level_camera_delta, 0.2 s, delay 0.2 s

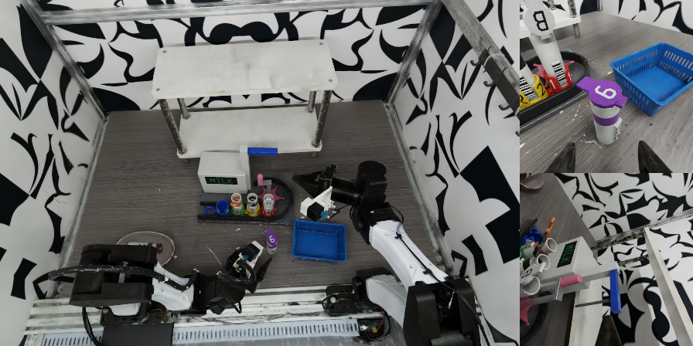R 82 691 409, -92 12 38, 3 -93 35, 0. L -15 859 262, 60 33 73, 77 1 -64, 55. Camera 933, -2 85 53, 100 2 0

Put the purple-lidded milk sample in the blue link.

L529515528499504500501
